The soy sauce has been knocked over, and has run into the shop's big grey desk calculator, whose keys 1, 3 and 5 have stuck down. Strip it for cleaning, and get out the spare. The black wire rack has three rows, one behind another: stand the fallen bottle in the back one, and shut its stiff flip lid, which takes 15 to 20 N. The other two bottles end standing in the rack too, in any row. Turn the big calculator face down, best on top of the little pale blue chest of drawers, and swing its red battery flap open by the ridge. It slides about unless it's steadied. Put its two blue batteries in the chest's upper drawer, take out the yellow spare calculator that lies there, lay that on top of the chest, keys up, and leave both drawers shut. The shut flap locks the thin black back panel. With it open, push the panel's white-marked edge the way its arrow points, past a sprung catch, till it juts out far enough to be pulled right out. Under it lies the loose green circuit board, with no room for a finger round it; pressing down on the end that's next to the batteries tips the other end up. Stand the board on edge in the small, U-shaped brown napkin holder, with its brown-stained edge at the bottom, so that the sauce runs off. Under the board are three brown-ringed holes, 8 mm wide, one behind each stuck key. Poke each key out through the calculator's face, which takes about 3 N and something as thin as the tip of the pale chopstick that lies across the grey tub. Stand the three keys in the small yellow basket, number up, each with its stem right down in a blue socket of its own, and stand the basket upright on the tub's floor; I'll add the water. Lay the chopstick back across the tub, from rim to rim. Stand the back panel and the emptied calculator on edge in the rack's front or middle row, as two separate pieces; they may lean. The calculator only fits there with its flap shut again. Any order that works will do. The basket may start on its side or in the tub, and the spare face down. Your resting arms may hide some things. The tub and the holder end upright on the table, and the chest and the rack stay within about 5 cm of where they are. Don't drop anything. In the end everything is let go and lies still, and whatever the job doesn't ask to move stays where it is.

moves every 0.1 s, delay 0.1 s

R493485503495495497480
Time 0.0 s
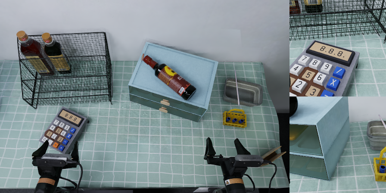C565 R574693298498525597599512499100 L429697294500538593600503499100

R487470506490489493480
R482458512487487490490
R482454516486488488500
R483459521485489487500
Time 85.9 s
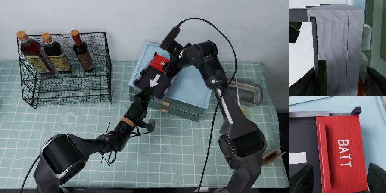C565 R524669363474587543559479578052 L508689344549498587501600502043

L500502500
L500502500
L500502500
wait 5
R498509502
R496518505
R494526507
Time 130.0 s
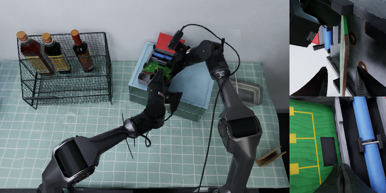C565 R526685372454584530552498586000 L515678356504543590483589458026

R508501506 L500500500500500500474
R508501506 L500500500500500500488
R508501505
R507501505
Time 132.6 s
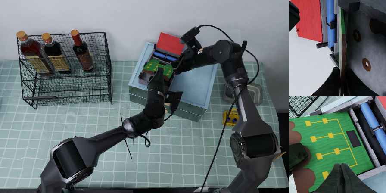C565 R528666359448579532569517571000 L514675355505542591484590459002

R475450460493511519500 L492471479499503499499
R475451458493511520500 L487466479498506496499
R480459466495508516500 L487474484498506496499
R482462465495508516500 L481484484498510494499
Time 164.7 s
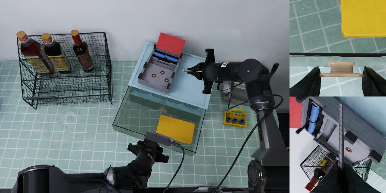C565 R541661350441569543496551414004 L510706296516583554595502470039

R465488496485507520496
R464489506486508520497
R464493514485508520497
R463496521485508520497
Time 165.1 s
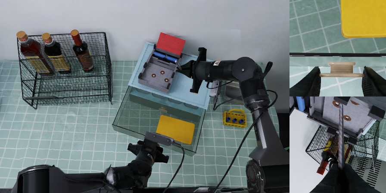C565 R530656348431562538480535408004 L510706296516583554595502470039

R463498525485508520497
R463500525485508519497
R465501524485508518497
R475501517489505513497
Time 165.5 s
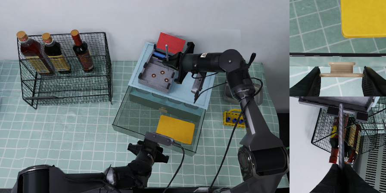C565 R518656355423553536466515407004 L510706296516583554595502470039

R482509512491504510496
R486516509493503507497
R488519508494502506497
R491519506495501505497
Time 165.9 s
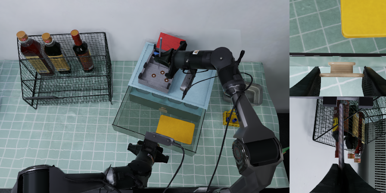C565 R512657359420547536461503408004 L510706296516583554595502470039

R494518503496500503496
R496517502497500502497
R498516501
R498516501
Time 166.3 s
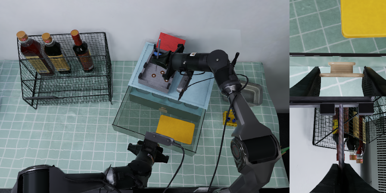C565 R511661360419546535460499409004 L510706296516583554595502470039

R498516501
R498516501
R498516501
R498513501
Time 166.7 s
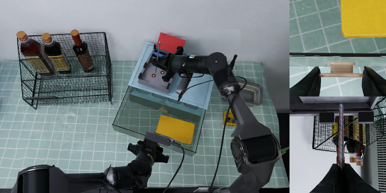C565 R511664360418546535460499409004 L510706296516583554595502470039

R498509500
R498507500
R498507500
R498506500
R498506500
R498506500
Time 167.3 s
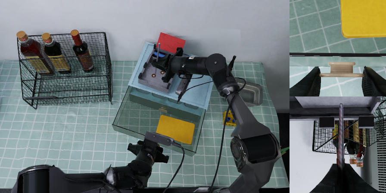C565 R511666360418546535460498409004 L510706296516583554595502470039

R499504500
R500502500
hold
hold
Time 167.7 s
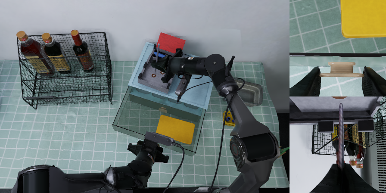C565 R510667360418546535460497408004 L510706296516583554595502470039

hold
R499503500
R498506500
R498506500
R498504501
R499501502
hold
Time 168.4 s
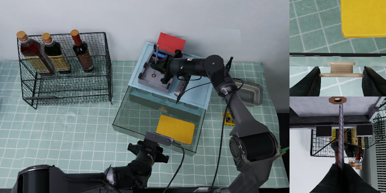C565 R510669360418546534460497408004 L510706296516583554595502470039

hold
hold
hold
hold
hold
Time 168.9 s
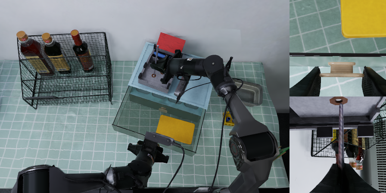C565 R510669360418546534460497408004 L510706296516583554595502470039

hold
R500502501500500499496
R500506501499500499496
R500505501
R500506502
R500508502498500499496
R500508502
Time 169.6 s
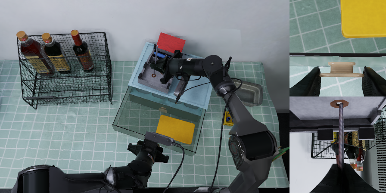C565 R510670360418546534460497408004 L510706296516583554595502470039

R501510502
R501511501498500499496
R501509501
R501506500
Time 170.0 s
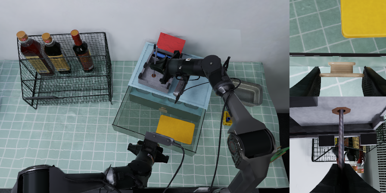C565 R509672361418547533460495409004 L510706296516583554595502470039

R501504499
R501504499
R501504499
R501504499
R501504499
R501503499
R501503499
R500503499
R500503499
R500503499
R500503499
R500503499
R500503499
R501502499
R501502500
R500502500
hold
hold
R501502500
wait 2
R500491500
R500480499
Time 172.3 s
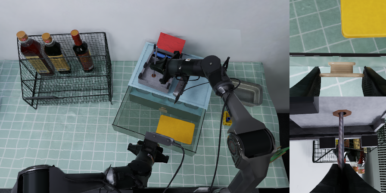C565 R510672361419547534459495409004 L510706296516583554595502470039

R500470499
R499461499
R499464499502500502496
R498472499503500502497
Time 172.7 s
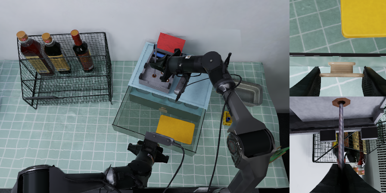C565 R510669361420550532459494409004 L510706296516583554595502470039

R511481493504500502497
R521482488505500503497
R522482488505499503497
R521481489506499504497
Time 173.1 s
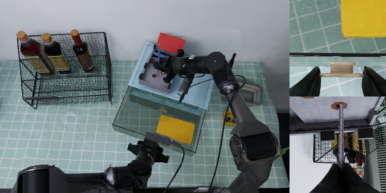C565 R514669359421552532459494409004 L510706296516583554595502470039

R517481490506500504496
R515482491506500504497
R513482493506500504497
R508481495505500504496
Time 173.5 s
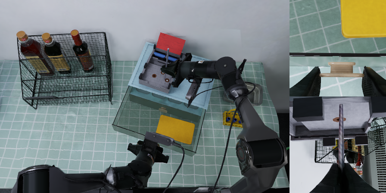C565 R520670356420551533459496409004 L510706296516583554595502470039

R504483497505500504496
R501485499504500504496
R500488499504500504497
R500491500504500504497
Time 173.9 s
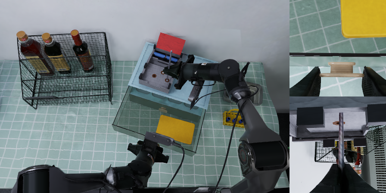C565 R522670355420550533460497409004 L510706296516583554595502470039

R500493500503500503497
R500494501502500503497
R500494501
R500493501
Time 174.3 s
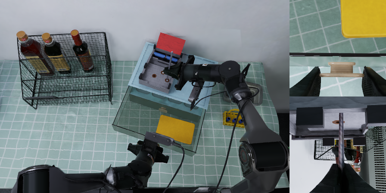C565 R522670355419548534460497408004 L510706296516583554595502470039

R500493501
R500494501
R500493501
R500494501
R500494501
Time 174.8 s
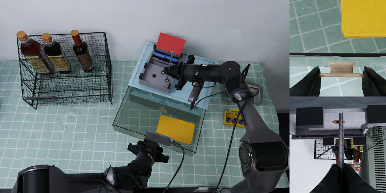C565 R522670355419547534460497408004 L510706296516583554595502470039

R500494501
R500495501
R499495501
R499496500
R500496500
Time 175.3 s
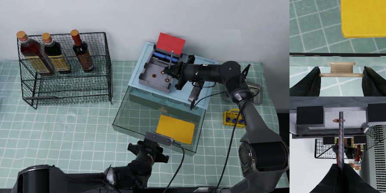C565 R522670355418547534460497408004 L510706296516583554595502470039

R500497500
R500497500
R500497500
R500497500
R500498500
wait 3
R502499500
R504500500
R503500500
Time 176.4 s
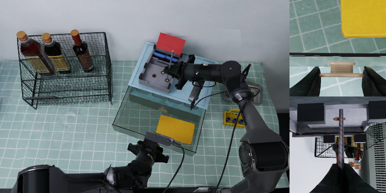C565 R522669355418546534460497408004 L510706296516583554595502470039

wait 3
R500503500499500499497
R500507501
R500506501
R500509502498500499497
R500512503497500499496
R500512503497500499497
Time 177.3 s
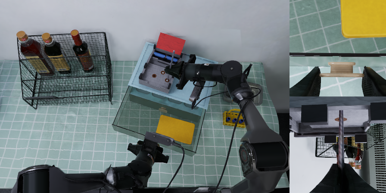C565 R523669355418546534460497408004 L510706296516583554595502470039

R500513503496500499497
R500514503496500499496
R500514502496500499496
R500511501497500499497
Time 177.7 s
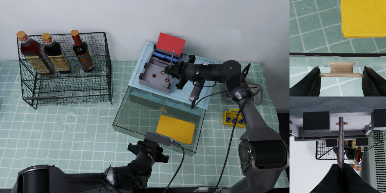C565 R523671356418547533460496408004 L510706296516583554595502470039

R500509501
R500509501
R500509501
R500509501
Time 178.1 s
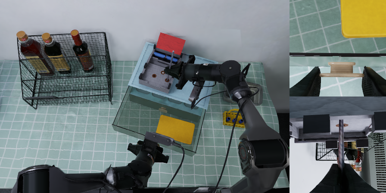C565 R523671356418547533460496408004 L510706296516583554595502470039

R500507501
R500504500
R500504500
R500504500
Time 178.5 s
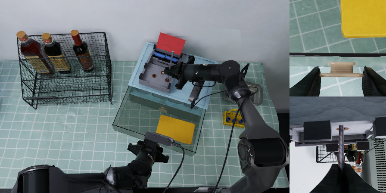C565 R523672356418547533460494409004 L510706296516583554595502470039

R500503500
R500503500
R500503500
R500503499
R500503499
R500503500
R500502500
R501502500
R501502500
R500502500
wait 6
R500495498501500500497
R501489497503500500496
R501484495504500500497
R500479494506500501497
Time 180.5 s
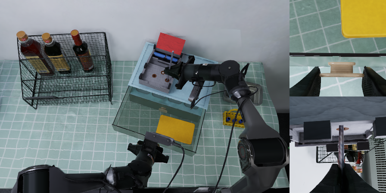C565 R523672356418548533460495408004 L510706296516583554595502470039

R500480495505500501496
R499480496505500501497
R496479505504500502497
R493478511504500502497
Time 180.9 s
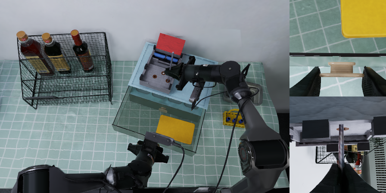C565 R523672355419549533460496408004 L510706296516583554595502470039

R493478512504500502497
R493479512504501502497
R493480511504500503497
R493479512503500503497
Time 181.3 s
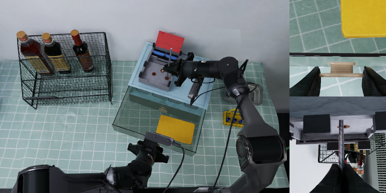C565 R522671359419549533460497408004 L510706296516583554595502470039

R493479511503501503496
R495480507503501503496
R496483505504500502496
R496485505504500502496
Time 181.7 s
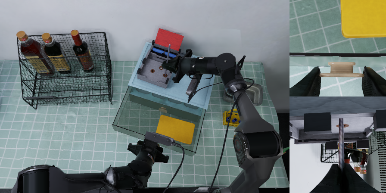C565 R521671362419549533460496409004 L510706296516583554595502470039

R496487506504500502497
R496487505504500503496
R497485504504500503496
R497483502504500503497
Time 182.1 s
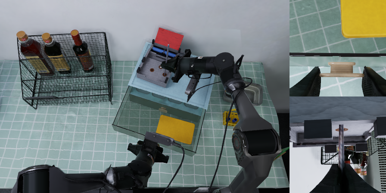C565 R520673363419549532460495408004 L510706296516583554595502470039

R497483502504500503496
R497483502504500503496
R497483502504500503497
R497484502504501502496
R498487501503501502497
R499488501503501502496
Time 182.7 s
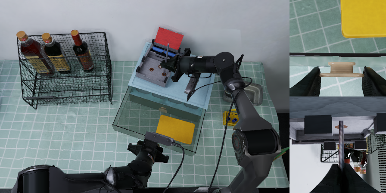C565 R519672363419548533461496408004 L510706296516583554595502470039

R500490501503501501497
R500492501
R500495501
R501500500
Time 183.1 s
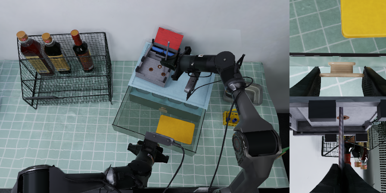C565 R519668364418546535460498409004 L510706296516583554595502470039

R500504498
R500504498
R500504498
R500504498
R500504499
R500504499
R500503499
R500503499
R500502500
R500502500
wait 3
R498500505
R496499510
R494498513
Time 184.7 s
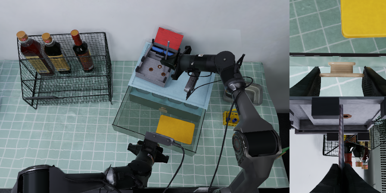C565 R519669364419546535459499409004 L510706296516583554595502470039

R495497511
R496497509
R496497508
R496498508
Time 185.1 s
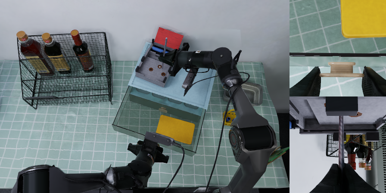C565 R518669368419546536459499409004 L510706296516583554595502470039

R496498508
R496498507
R497497504
R498497501
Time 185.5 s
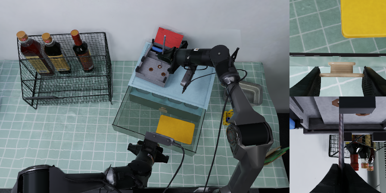C565 R516669371419547536459499409004 L510706296516583554595502470039

R499497500
R499497500
R500497500
R500496500
R500497500
R500498500
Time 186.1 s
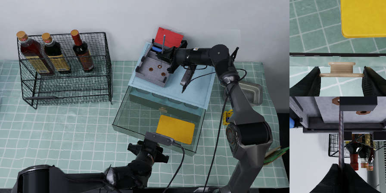C565 R516669371419546535459499409004 L510706296516583554595502470039

hold
hold
R499500500
R499501499
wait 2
R500504500499500499497
R500507501
R499507501
R500508502498500499497
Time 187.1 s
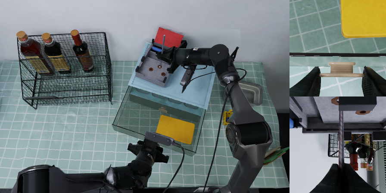C565 R516669371419547535460498409004 L510706296516583554595502470039

R500509502
R500508502
R500511502498500499496
R500513502
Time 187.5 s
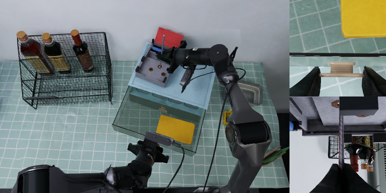C565 R516670371419547535459497409004 L510706296516583554595502470039

R500513502
R500513502
R500513502
R500513502
R501513502
R501512501
R501507500
R501503499
R501503499
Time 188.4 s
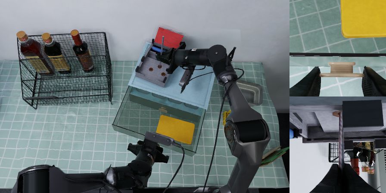C565 R516672372419548534460496409004 L510706296516583554595502470039

R501503499
R501503499
R500502499
R500502499
R500502500
R501502500
R500499497
R499497495
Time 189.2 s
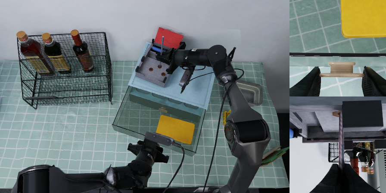C565 R516672371419548534460496409004 L510706296516583554595502470039

R498497491
R497497487
R496497485
R496497485
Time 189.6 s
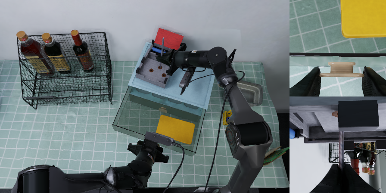C565 R516672370420548536458497409004 L510706296516583554595502470039

R495497486
R494497486
R494497486
R494497485
